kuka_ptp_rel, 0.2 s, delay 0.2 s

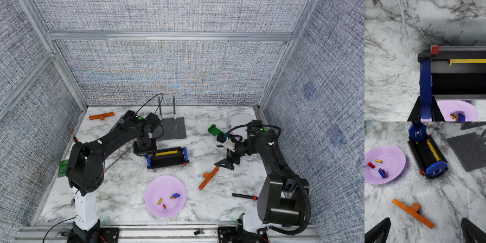R joints -8 87 68 -66 -49 -83, 289 -220 171, 17 73 -66, 97 -23 0, 95. L joints -31 116 97 -73 0 -40, 328 109 96, -1 0 -100, 16 -99 0, 12. Camera -126 -51 887, 65 -1 -76, -1 -100 1

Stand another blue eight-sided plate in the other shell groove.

R: GRIP(94.7)
L: PTP_REL {A1 0.05, A2 0.19, A3 -0.73, A4 0.92, A5 0.00, A6 0.05}
L: GRIP(9.8)
